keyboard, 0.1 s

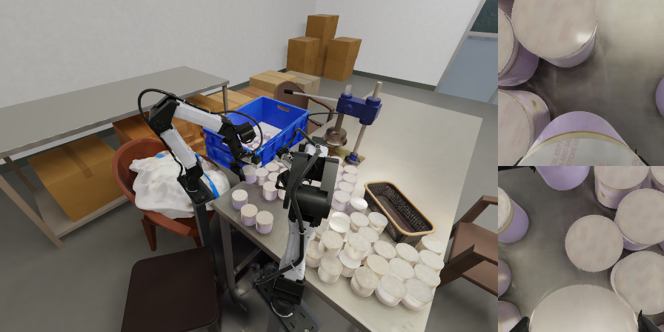R 135 598 647, -43 81 41, 77 8 64, 66. L -4 651 760, 39 88 -27, -66 6 -75, 64. Camera 732, 0 62 78, 100 0 0

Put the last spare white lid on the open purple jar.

R> d2 f1 q4 j1 x5 L> d4 f9 s4 x4
